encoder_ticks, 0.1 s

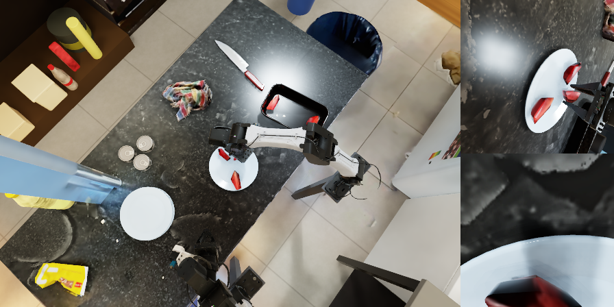R joints 33 133 109 -67 0 116, 371 -68 33, -2 -1 -100, -99 -12 2, 42. L joints -1 45 33 -36 29 -63, 233 225 163, 58 -50 -65, 51 -40 76, 19. Camera 213 137 1143, 16 -16 -97, -71 -71 0
2425,3562,3286,1289,2050,3369,42,2039,2557,2426,1636,2382,1329,19

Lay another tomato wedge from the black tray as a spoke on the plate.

2419,3529,3332,1213,2050,3365,42,2039,2557,2426,1636,2382,1329,20
